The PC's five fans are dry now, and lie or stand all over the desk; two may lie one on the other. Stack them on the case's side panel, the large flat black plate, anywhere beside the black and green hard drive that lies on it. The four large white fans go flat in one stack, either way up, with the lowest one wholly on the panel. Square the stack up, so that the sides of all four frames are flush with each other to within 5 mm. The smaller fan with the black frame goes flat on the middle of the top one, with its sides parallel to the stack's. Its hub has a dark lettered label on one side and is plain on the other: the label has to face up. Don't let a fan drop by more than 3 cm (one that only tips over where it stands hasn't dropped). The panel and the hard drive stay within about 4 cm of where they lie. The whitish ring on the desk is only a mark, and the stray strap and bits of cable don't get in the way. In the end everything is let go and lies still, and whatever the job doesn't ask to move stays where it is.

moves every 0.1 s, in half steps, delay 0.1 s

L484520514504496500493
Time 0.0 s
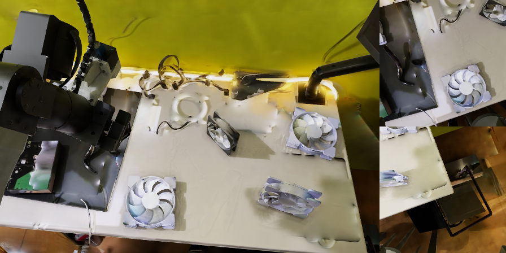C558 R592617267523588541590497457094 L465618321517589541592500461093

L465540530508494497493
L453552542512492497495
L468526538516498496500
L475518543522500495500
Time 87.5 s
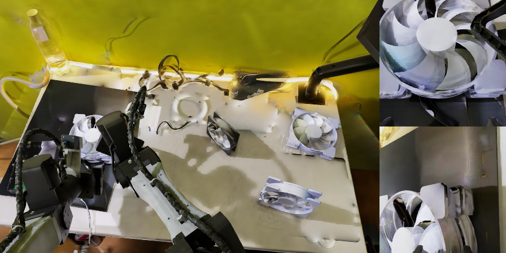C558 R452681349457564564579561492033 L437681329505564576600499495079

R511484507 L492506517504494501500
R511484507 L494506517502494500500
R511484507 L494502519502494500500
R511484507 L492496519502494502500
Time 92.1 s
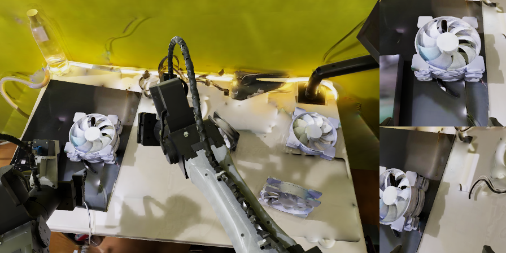C558 R485655340462576553592533518065 L434661316502561579600500498079

R551468474501470474500 L510494497500506498500
R557460471503468471500 L510494497500506498500
R543466477501472478500 L510494497500506498500
R553466471501470476500 L510494497500506498500
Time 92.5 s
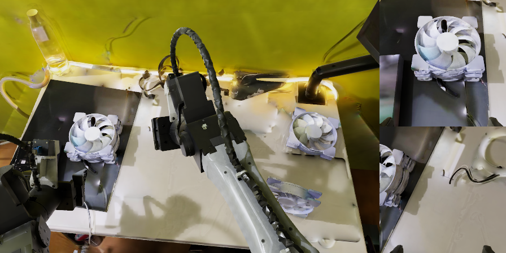C558 R495652335467581547593520530065 L434661316502561579600500498079

R559466469501468472500 L510494497500506498500
R547476472499472476500 L508494497
R555476471499470478500 L506494497
R563480468497466476500 L502498498
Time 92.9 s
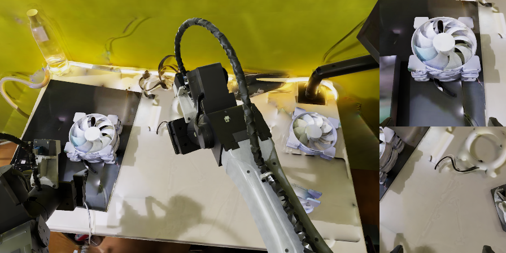C558 R505647332471585544590509542065 L435661316504561579600499496079

R557486471498470480500
R563490468496468482500
R564496462494464485500
R562502460494464485500
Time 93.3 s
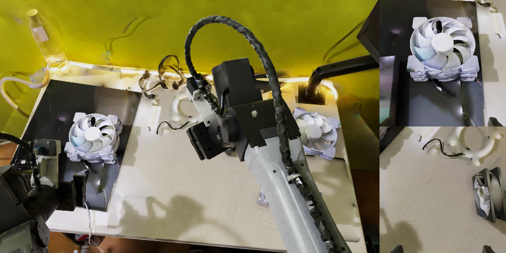C558 R516644328476588540584499554065 L435661316504561579600499495079

R567514457490462487500
R565524454489460489500
R567530453487458492500
R569532453487458492500
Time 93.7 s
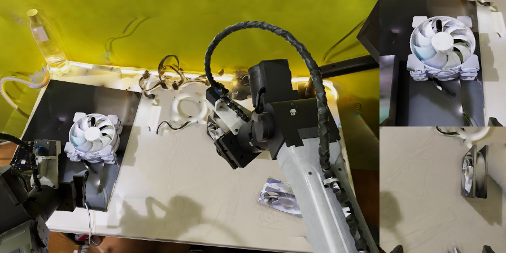C558 R529644323477591534575494566065 L435661316505561579600499495079

R567530453487458494500
R565528452487458494500
R564528450487458496500
R564528450487458496500
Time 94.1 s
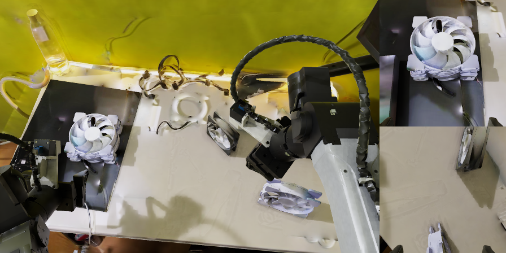C558 R543648318478594527562492578065 L435661316504561579600499495079

R558528450485458496500
R538522461488466499500
R526522465488470499500
R522524469488474501500
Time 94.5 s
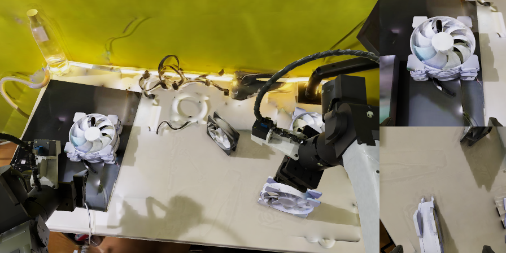C558 R555650313479595521549491587065 L435661316504561579600499495079

R523524471486478502500
R523526473486482502500
R517526476486484504500
R512526480486488504500
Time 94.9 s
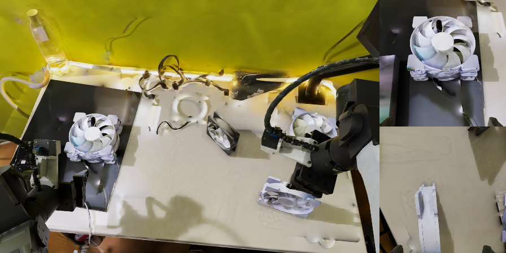C558 R560650311479596519540491591065 L435661316504561579600499495079

R510528481484490504500
R508528481484492504500
R510528483484492504500
R510530483484492504500
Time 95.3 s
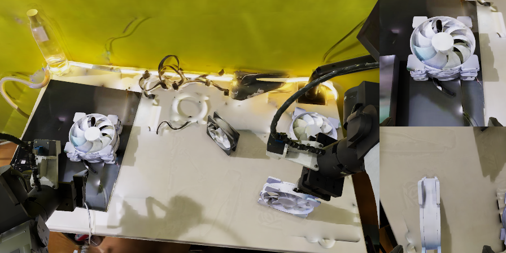C558 R562650309479596517535491593065 L435661316504561579600499495079

R506530485484494504500
R501530488484496504500
R497528490484498504500
R497528490484500504500
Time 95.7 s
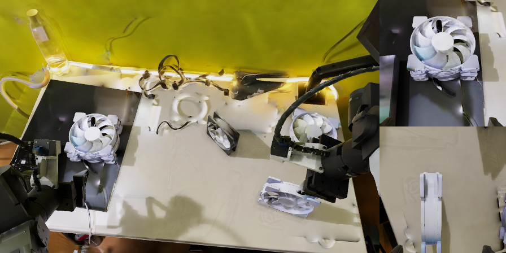C558 R564650309479596517532490594065 L435661316504561579600499495079

R497528492484500504500
R497528492484500504500
R497528492484500504500
R497528492484500504500
R497528492484500504500
R497524494486500504500
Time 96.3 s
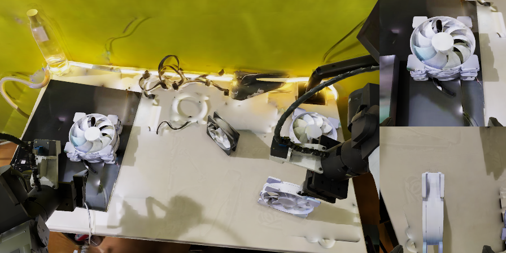C558 R564652308479597514532493595065 L435661316504561579600499495079

R498514496492502503500
R500502498
R498496498
R498496498
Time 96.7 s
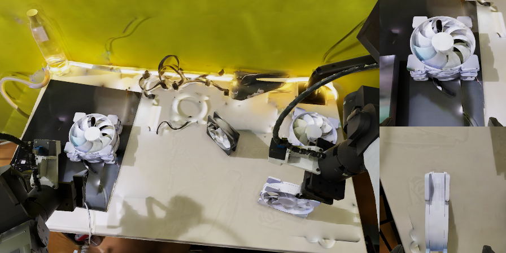C558 R563654307478597510532498595065 L435661316504561579600499495079

hold
R498496498
R498496498
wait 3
R501522494
R503540490502504500500
R503542490
R504532503508504499500
R506520515514504498500
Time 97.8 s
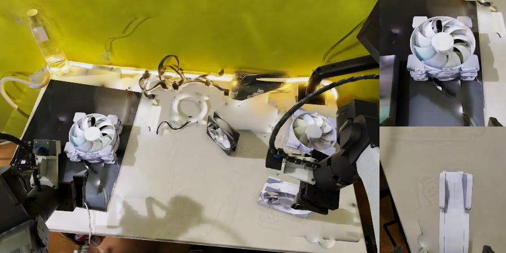C558 R563662304477597505533503594065 L435661316504561579600499495079

R504518516512502499500
R504510514510502499500
R502508514510502499500
R501512510508502499500
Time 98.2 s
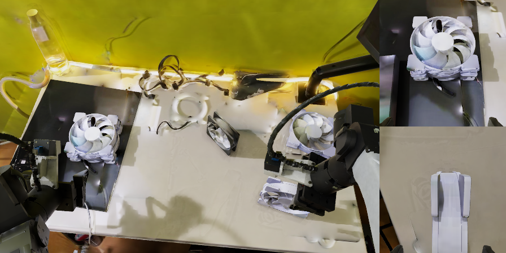C558 R563665305477597507534501594065 L435661316504561579600499495079

R499516506506502499500
R499512508508500499500
R499512508508500499500
R499512508508500499500
